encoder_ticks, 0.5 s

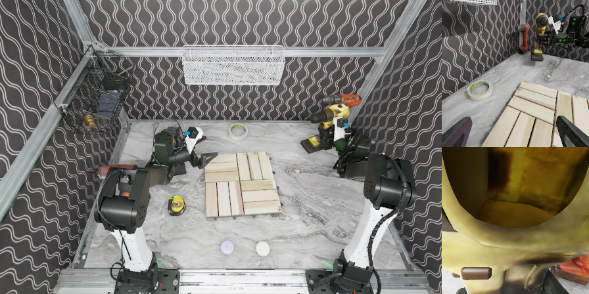R joints -14 121 62 55 -31 -7, 555 -370 156, 96 26 -7, 27 -96 9, 47. L joints -8 103 51 38 54 10, 430 119 185, 49 -86 -16, -87 -49 2, 90. Camera -134 75 876, 63 0 -78, 0 -100 0
1884,3426,2759,2669,1699,1963,47,1960,3219,2630,2486,2661,2159,90

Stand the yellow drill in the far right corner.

1840,3487,2843,2796,1804,1973,3,1960,3219,2630,2486,2661,2159,90
